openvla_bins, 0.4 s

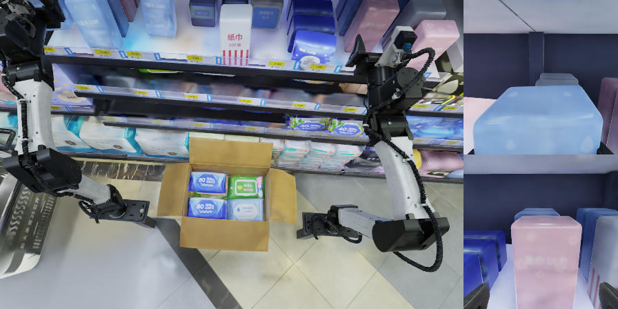R 380 -299 648, 7 -97 22, 100 7 -1, 93. L -509 -428 647, -3 -98 20, 100 -3 1, 70. Camera 966, 2 -39 -92

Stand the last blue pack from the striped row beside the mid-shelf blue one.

128 128 128 128 128 128 255 132 150 108 129 129 128 160
